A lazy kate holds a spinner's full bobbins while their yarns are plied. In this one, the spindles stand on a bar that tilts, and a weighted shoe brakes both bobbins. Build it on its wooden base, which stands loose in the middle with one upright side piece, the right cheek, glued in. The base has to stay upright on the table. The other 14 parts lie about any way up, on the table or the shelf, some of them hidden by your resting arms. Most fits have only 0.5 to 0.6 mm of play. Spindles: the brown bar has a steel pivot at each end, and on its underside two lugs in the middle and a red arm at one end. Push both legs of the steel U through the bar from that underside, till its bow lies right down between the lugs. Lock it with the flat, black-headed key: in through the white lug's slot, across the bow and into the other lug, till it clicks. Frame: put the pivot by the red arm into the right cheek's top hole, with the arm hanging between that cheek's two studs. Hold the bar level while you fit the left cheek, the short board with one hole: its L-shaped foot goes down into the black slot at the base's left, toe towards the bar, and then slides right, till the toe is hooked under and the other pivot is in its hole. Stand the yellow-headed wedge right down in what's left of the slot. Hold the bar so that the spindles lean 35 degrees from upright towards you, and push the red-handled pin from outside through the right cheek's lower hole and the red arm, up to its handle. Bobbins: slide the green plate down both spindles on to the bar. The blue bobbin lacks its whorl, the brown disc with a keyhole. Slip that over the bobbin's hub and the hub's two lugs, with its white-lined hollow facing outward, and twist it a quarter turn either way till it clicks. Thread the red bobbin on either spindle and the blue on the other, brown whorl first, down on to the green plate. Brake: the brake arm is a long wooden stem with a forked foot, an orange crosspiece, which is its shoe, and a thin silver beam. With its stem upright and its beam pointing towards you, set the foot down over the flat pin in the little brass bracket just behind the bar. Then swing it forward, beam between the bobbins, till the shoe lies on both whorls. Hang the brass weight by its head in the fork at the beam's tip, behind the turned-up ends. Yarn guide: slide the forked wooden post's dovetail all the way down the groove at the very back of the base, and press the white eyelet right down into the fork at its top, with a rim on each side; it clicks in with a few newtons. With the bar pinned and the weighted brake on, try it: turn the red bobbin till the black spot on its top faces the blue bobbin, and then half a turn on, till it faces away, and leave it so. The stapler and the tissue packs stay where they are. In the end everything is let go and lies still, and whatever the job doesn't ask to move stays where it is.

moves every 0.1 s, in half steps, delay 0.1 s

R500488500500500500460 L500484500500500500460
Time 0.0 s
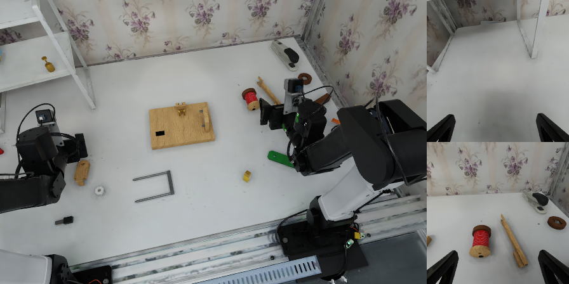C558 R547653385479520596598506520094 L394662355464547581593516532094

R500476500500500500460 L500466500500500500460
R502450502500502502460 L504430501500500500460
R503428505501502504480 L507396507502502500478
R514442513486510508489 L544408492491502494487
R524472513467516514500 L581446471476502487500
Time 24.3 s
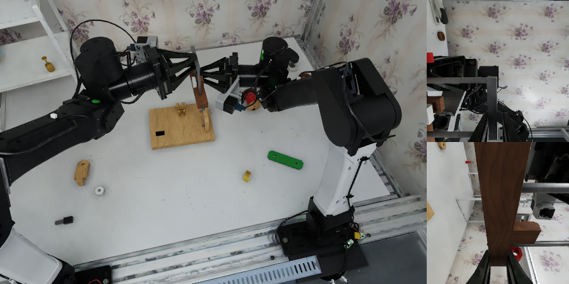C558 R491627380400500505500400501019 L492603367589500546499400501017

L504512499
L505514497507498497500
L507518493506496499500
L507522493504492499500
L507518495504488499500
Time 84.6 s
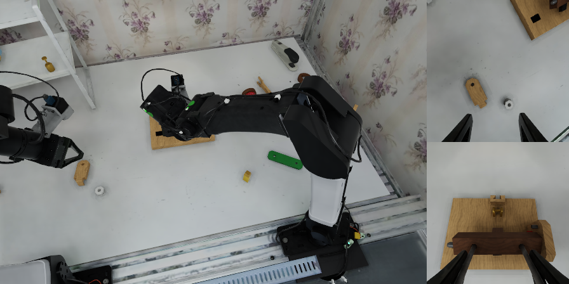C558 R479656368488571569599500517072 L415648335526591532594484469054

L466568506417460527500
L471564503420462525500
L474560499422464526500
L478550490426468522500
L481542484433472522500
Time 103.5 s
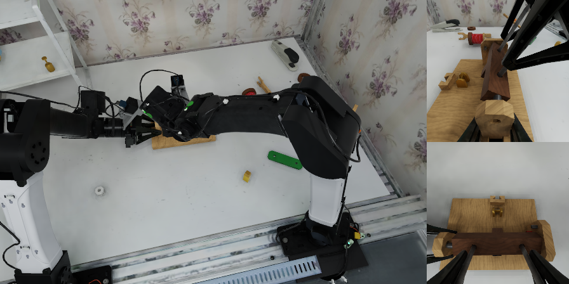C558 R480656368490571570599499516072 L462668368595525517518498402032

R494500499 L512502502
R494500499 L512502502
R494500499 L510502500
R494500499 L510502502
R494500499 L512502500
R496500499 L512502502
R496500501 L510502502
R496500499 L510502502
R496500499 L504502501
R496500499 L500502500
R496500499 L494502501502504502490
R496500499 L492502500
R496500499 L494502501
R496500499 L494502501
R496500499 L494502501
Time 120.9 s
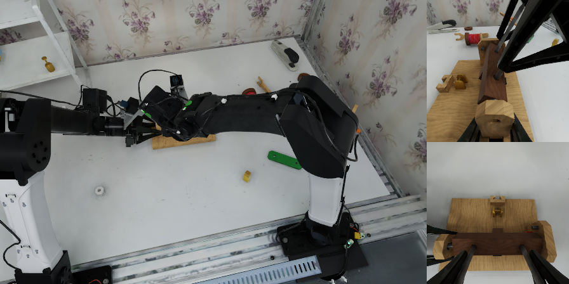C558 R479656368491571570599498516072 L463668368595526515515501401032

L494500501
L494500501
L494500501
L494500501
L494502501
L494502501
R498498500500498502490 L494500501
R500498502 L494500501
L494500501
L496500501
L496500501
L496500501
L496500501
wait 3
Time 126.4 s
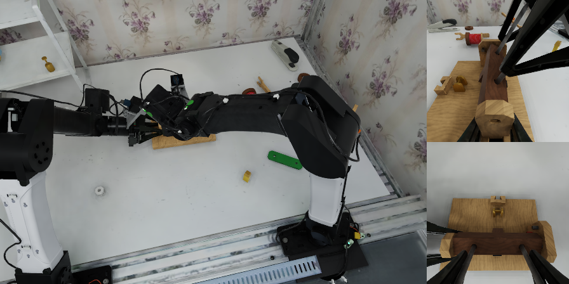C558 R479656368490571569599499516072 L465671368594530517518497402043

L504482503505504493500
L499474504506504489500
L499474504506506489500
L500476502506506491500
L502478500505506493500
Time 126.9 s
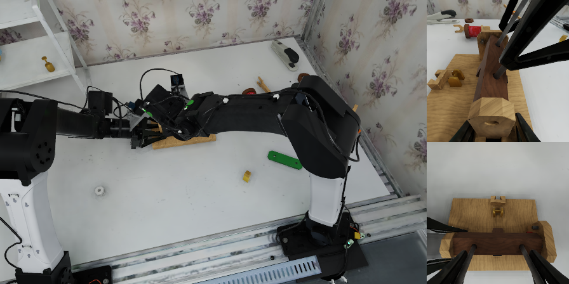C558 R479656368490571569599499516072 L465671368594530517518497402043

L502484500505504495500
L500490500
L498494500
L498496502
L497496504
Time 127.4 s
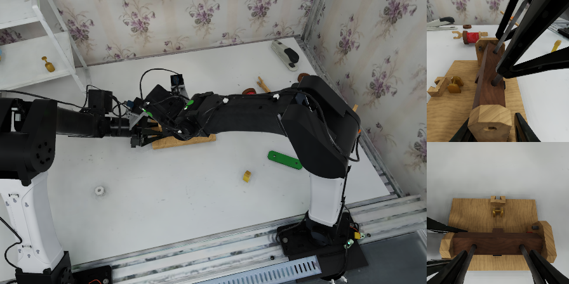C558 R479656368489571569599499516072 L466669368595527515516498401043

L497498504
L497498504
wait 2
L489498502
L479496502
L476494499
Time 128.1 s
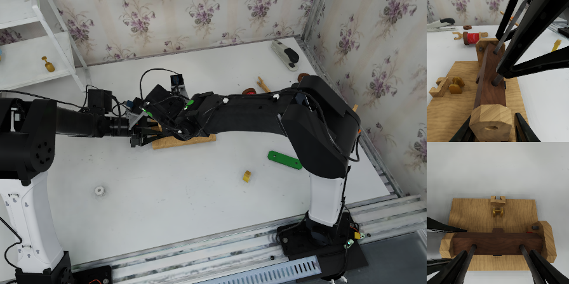C558 R479656368489571569599499516072 L465669368595527515516499401043

L478494496
L483494491
L486492489
L485488491
L482486490498500498500
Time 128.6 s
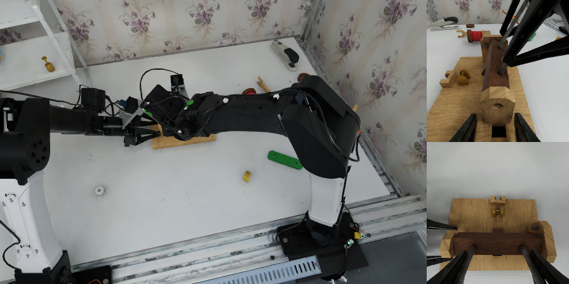C558 R479656368489571569599499516072 L461669369595528516517500401043

L473476481496494499500
L463466472496490501500
L447444447495478505500
L434428428494466509500
L422418409489452514500
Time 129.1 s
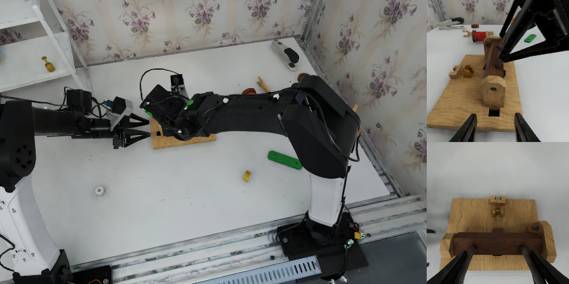C558 R479656368489571569599499516072 L453664363593528522524498403043

L414412410488444520500
L407414411486438522500
L404424406480436521500
L407440401472436517500
L410454397467436514500
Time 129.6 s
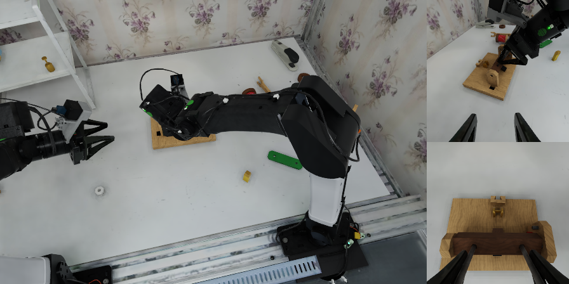C558 R479656368489571569599499516072 L435640345576537554557505418043

L423472402465444512500
L436484408464450507500
L453492426467462504500
L463490438475470503500
L482502458481482502500
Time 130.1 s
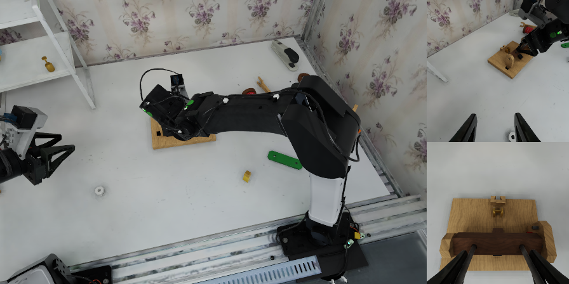C558 R479656368489571569599499516072 L420629330551548572581502441043

L493510472485490501500
L501512486489496502500
L498508491493496503500
L497504495495496503500
L496504497497498504500
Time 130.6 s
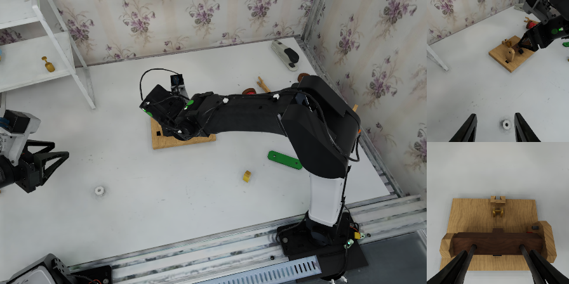C558 R479656368489571569599499516072 L418629326548552571584498445043

hold
hold
hold
hold
hold
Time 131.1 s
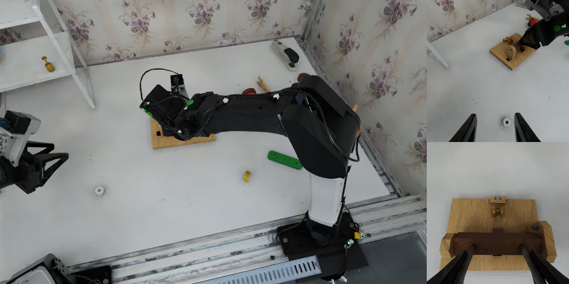C558 R479656368489571569599499516072 L418630326546553571584499446043

hold
R499500496504500501490
R497500493510498502490
R500502492520500504490
R502502492527500505490
R502502490533500506490
R502504490535498509490
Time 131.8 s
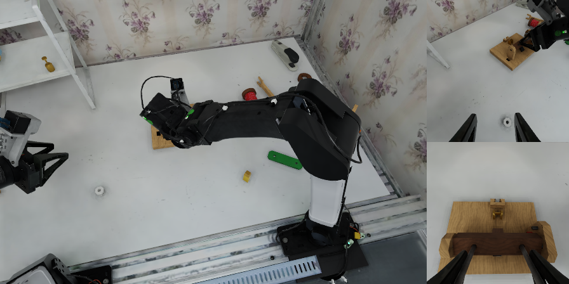C558 R479656368489562577599498516072 L418630326546553571584499446043

R502504490537498509490
R502504490539498510490
R502504490537498507490
R502506492537498507490
R501506494533500506490
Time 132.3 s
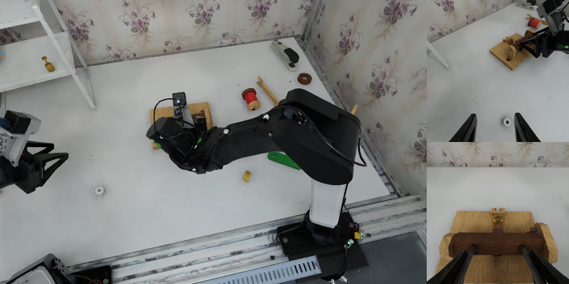C558 R480657366486543589599499516072 L418630326546553571584499446043

R501506494531500506490
R501504496524500505490
R501504496520498504490
R501502496512498502490
R499502496506498501490
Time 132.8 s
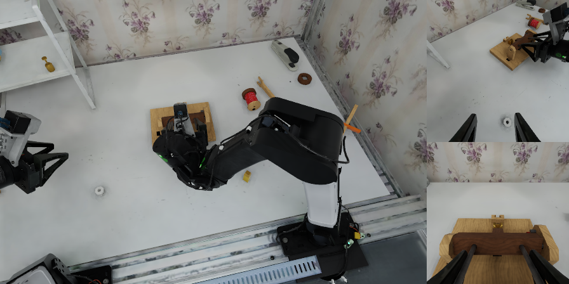C558 R480658365486527595599499515072 L418630326546553571584499446043

hold
hold
hold
R500502498502498500514
R500502498502498500513
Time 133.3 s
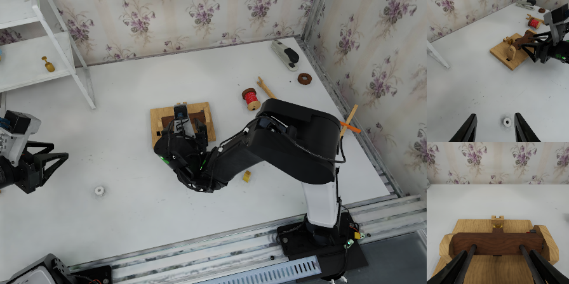C558 R480658365485526596599499515072 L418630326546553571584499446043

R500502500500498500511
R503520496493496493500
R503530493490494488500
R503532493490494488500
R503530493492494488500
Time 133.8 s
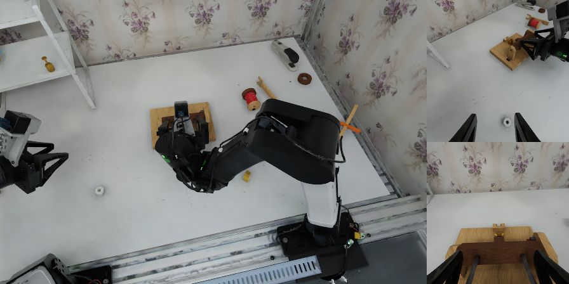C558 R479654366486521597599503514083 L418630326546553571584499446043

R503526494492496490500
R503522494494496491500
R503514496495498495500
R502508498
hold
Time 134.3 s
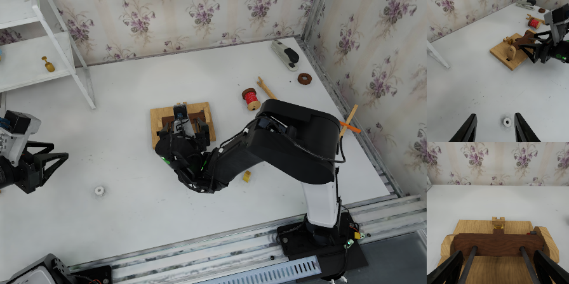C558 R480658365484526595599498517083 L418630326546553571584499446043

hold
hold
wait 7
R500496488
R503492476
R505490466
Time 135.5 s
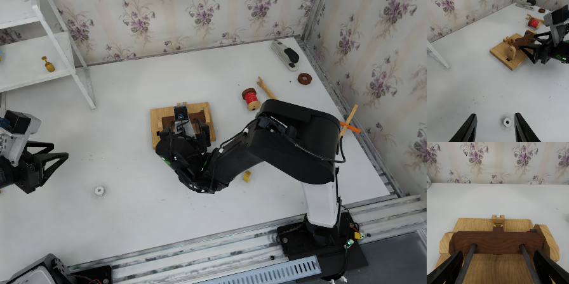C558 R480659364484526595599498517083 L418630326546553571584499446043

R507484463
R511484465
R514486470500506498500
R514490472499506496500
R514492472499506496500
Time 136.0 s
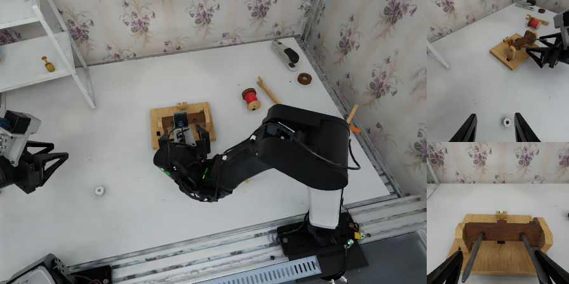C558 R479656358482526595598500518083 L418630326546553571584499446043

R516492472501506496500
R516492472501504494500
R518490469500502492500
R521488465500498490500
R526490468499490484500
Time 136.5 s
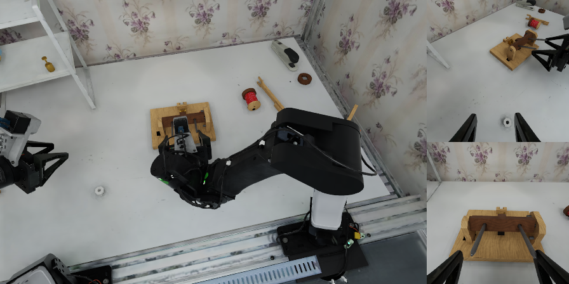C558 R480654352481528594598499520083 L418630326546553571584499446043

R532494472499482475500
R532500480496474467500
R526502483495464462500
R524506482492454456500
R524512482491446449500
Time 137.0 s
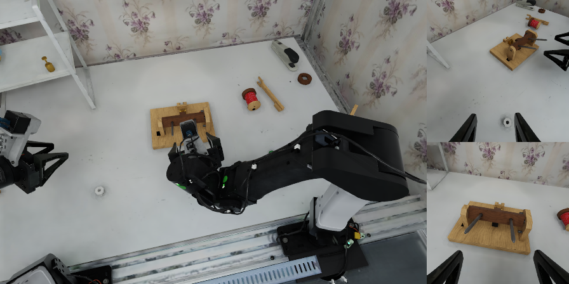C558 R487653347473532591594489532083 L418630326546553571584499446043

R525514485492442446500
R524518480491436441500
R525524474490430437500
R528528469491426433500
R534536464489420431500
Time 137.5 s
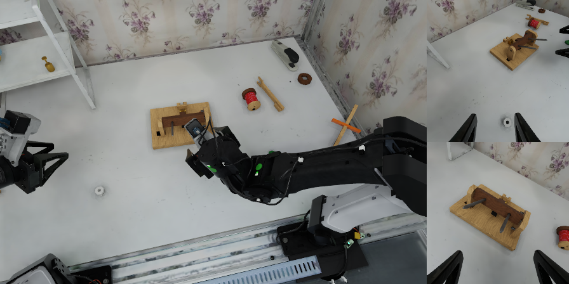C558 R494651346456545578574469560083 L418630326546553571584499446043

R539542459486418426500
R541544455484416426500
R540536451483414428500
R538522450483412431500
R540516449482412433500
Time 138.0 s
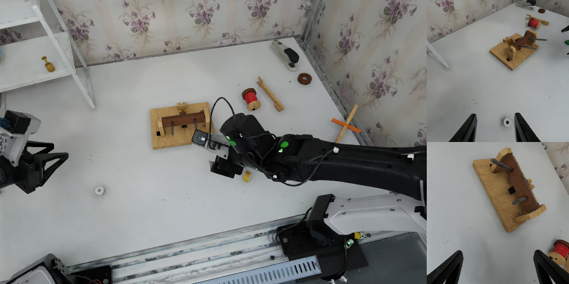C558 R504655342452570553527454585083 L418630326546553571584499446043

R545518448482412435500
R551524447480412435500
R557528446476412432500
R559524446476414432500
R559518446476416436500
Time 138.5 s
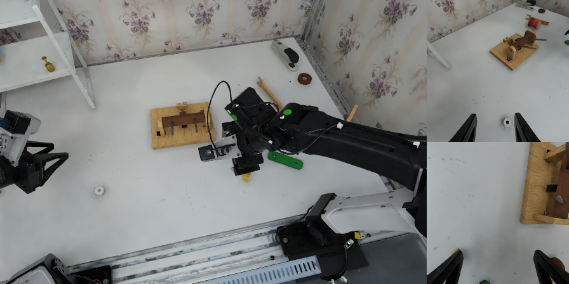C558 R513656338467591524465464586083 L418630326546553571584499446043

R563518447475418438500
R564518451475424442500
R562516455476430444500
R552526465482448458500
R542538472486462467500
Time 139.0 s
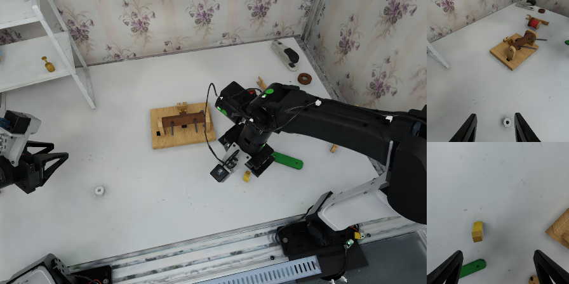C558 R521659333490599506426488566083 L418630326546553571584499446043

R531530477488476477500
R525524478489482484500
R516514483490488488500
R514510482492490490500
R514510482492492490500
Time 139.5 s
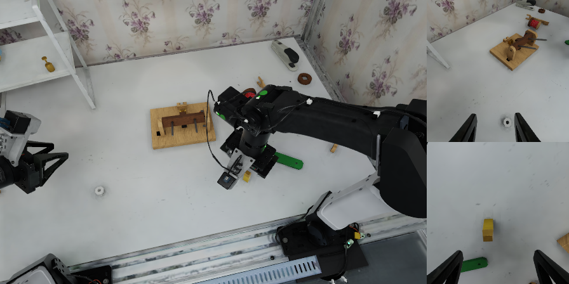C558 R523662332495600505420493560083 L418630326546553571584499446043

R514510482492492490500
R513508484492494490500
R513506486491496492500
R510504492495498495500
R505500495
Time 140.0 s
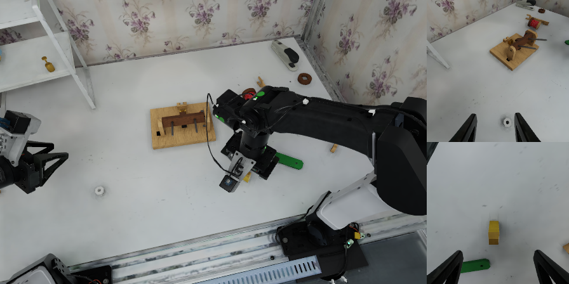C558 R525663331499600501418498557083 L418630326546553571584499446043

hold
hold
hold
hold
hold
R498504500500502500460
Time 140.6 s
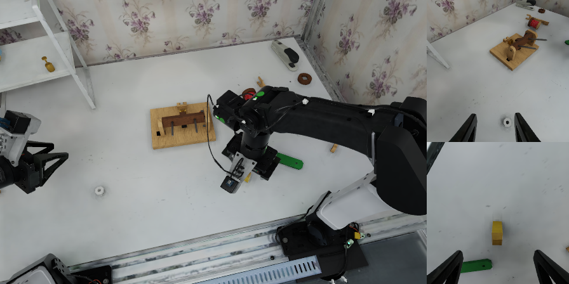C558 R525663330500600500418499557083 L418630326546553571584499446043

R500508500500502500460
R500512500500504500473
R500514500500504500493
R495514503502506502500
R495514505504506503500
